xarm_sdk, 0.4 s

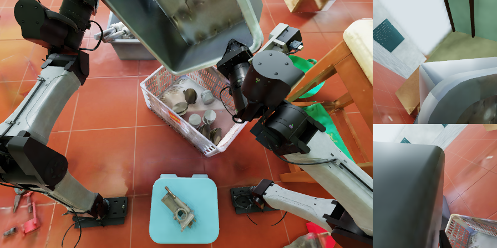R 370 -152 429, 100 -3 -8, -7 -70 -71, 15. L 550 175 503, 74 -48 48, -66 -38 64, 16. Camera 57 0 709, 37 -6 -93, -7 -100 4
right.set_servo_cartesian([370.3, -151.9, 429.0, -96.5, -44.7, -86.9])
right.set_gripper_position(139)
left.set_servo_cartesian([549.5, 175.0, 503.4, 53.3, -36.5, 81.1])
left.set_gripper_position(142)

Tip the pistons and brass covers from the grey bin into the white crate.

right.set_servo_cartesian([359.0, -91.0, 410.8, -112.8, -38.7, -68.6])
right.set_gripper_position(0)
left.set_servo_cartesian([537.9, 238.0, 469.2, 72.9, -37.7, 77.1])
left.set_gripper_position(0)
